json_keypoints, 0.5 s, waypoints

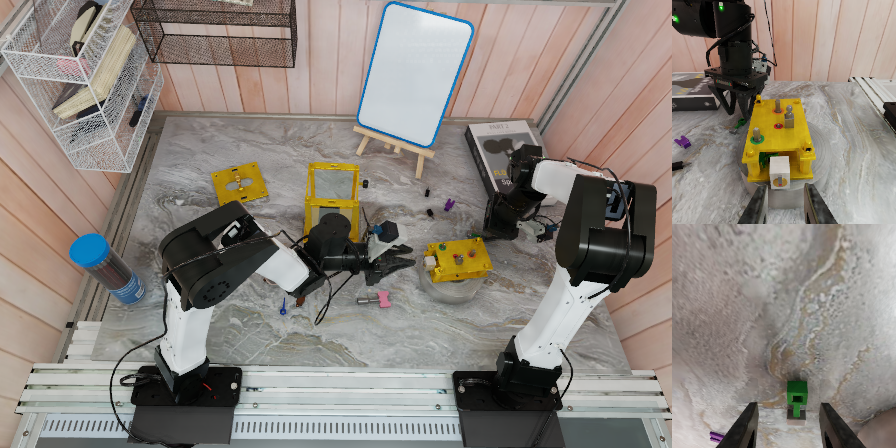R 357 -336 28, 9 12 -99, -95 30 -5, 37. L 235 -120 119, 11 -98 -16, -99 -11 -1, 23. Camera -151 41 839, 54 -2 -84, 1 -100 2
{"right": {"points": [345.7, -349.9, 146.8, 384.3, -344.5, 29.7, 329.8, -327.1, 26.6]}, "left": {"points": [221.9, -2.0, 138.6, 213.3, -122.1, 119.1, 256.4, -117.4, 119.5]}}

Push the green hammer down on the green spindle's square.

{"right": {"points": [343.6, -345.7, 133.5, 368.6, -337.4, 15.1, 335.1, -327.2, 13.9]}, "left": {"points": [221.3, -2.4, 139.9, 212.5, -122.4, 119.8, 256.1, -117.6, 120.3]}}
